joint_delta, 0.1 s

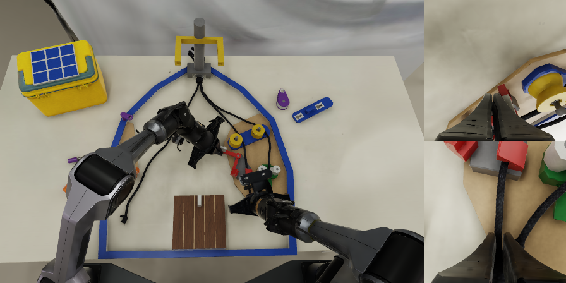R joints 43 89 -26 -45 16 77, 214 -145 32, 39 8 -92, 17 -98 -1, 6. L joints -32 131 -93 -41 52 -60, 357 -48 44, -7 -55 -84, 81 -52 27, 0. Camera 9 14 857, 42 -5 -90, -2 -100 5

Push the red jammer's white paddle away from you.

R497503504503501497494 L479471537483503511501
